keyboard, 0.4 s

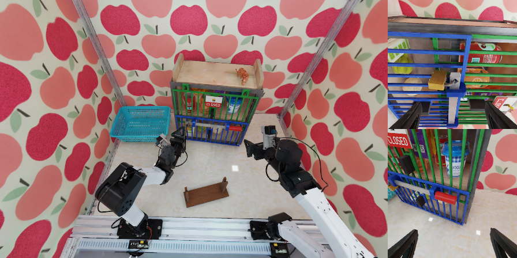R 276 584 402, -23 34 91, 97 0 25, 93. L -56 670 502, 30 -3 95, -2 -100 -2, 77. Camera 867, 0 78 62, 100 0 0

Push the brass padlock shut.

L> a1 r1 s2
